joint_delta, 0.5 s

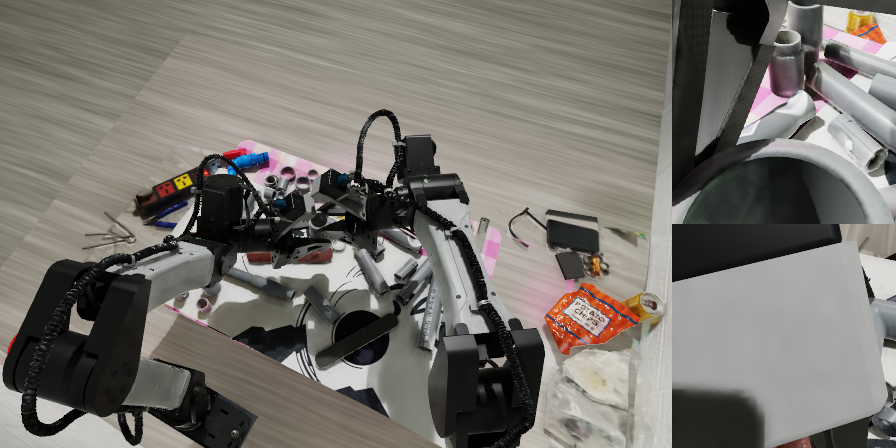R joints 32 131 116 -56 -59 -68, 347 156 172, -31 82 -48, 94 35 0, 37. L joints 13 87 31 19 59 33, 346 160 128, 59 -75 -31, -79 -62 -1, 37. Camera 57 -16 813, 41 21 -89, 45 -89 0

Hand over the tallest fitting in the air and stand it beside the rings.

R500500500500501500528 L499502499503507498463
